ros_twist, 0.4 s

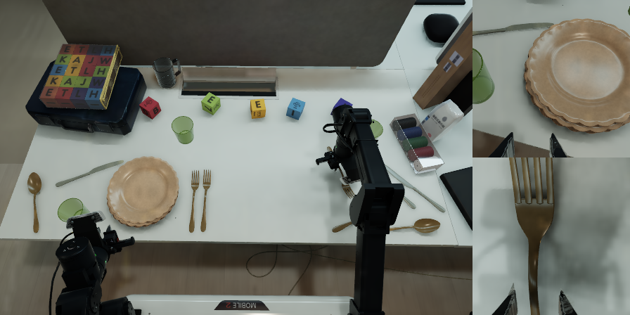R 470 -311 28, -10 -13 -99, -27 96 -10, 28. L 206 356 154, 76 21 -61, 26 -96 0, 24. Camera -2 4 958, 47 2 -88, 3 -100 -1

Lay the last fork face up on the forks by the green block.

right_twist: {linear: {x: 0.001, y: 0.000, z: -0.012}, angular: {x: 0.00, y: -0.01, z: 0.00}}
right_gripper: {position: 0.028}
left_twist: {linear: {x: 0.000, y: 0.000, z: 0.000}, angular: {x: 0.00, y: 0.00, z: 0.00}}
left_gripper: {position: 0.024}
